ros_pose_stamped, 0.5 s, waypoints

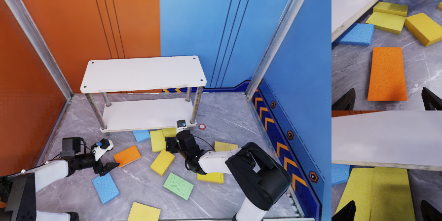R 379 -79 74, 79 30 -53, 25 -95 -17, 87. L 286 203 70, 41 -73 -55, -87 -49 0, 88. Camera -75 -26 810, 65 -1 -76, -2 -100 0
right_pose: {position: {x: 0.3790, y: -0.0786, z: 0.0742}, orientation: {x: -0.872, y: -0.070, z: -0.467, w: 0.133}}
right_gripper: {position: 0.0873}
left_pose: {position: {x: 0.2857, y: 0.2034, z: 0.0704}, orientation: {x: 0.760, y: -0.445, z: 0.410, w: 0.240}}
left_gripper: {position: 0.0883}

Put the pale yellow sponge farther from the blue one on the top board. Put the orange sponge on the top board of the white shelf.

right_pose: {position: {x: 0.4051, y: -0.0706, z: 0.0358}, orientation: {x: -0.870, y: -0.076, z: -0.466, w: 0.141}}
right_gripper: {position: 0.0959}
left_pose: {position: {x: 0.2994, y: 0.1822, z: 0.0402}, orientation: {x: 0.757, y: -0.449, z: 0.409, w: 0.242}}
left_gripper: {position: 0.0939}
